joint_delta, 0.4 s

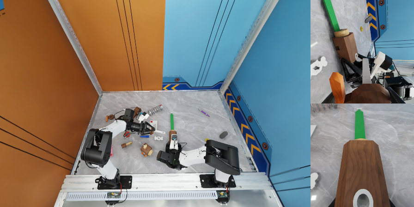R joints 72 102 42 -9 57 67, 230 -61 25, 86 -10 -51, -10 -99 2, 53. L joints -13 97 53 -25 72 -13, 274 80 127, -10 -95 -30, -19 -27 94, 62. Camera -113 53 892, 63 0 -78, -1 -100 -2

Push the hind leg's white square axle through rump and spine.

R507389572322510511459 L493496490538495475459
